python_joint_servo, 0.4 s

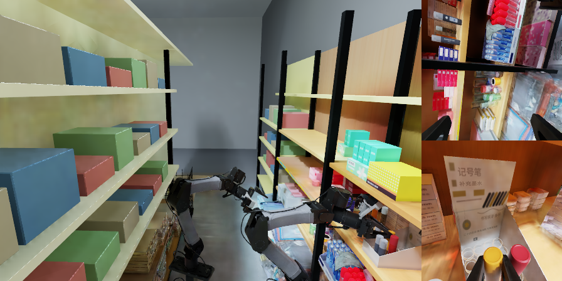R joints -61 45 52 -17 38 0, 49 -520 86, -15 -98 -16, -99 14 11, 20. L joints -32 72 66 -31 47 103, 224 -53 15, 7 -90 -43, -31 39 -87, 92. Camera -841 -213 574, 91 37 -21, 38 -93 0
right.servo_j([-1.059, 0.794, 0.910, -0.298, 0.662, 0.008])
right.gripper.move(0.020)
left.servo_j([-0.567, 1.250, 1.144, -0.539, 0.818, 1.799])
left.gripper.move(0.092)

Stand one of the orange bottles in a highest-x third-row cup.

right.servo_j([-1.035, 0.749, 0.819, -0.187, 0.730, 0.007])
right.gripper.move(0.000)
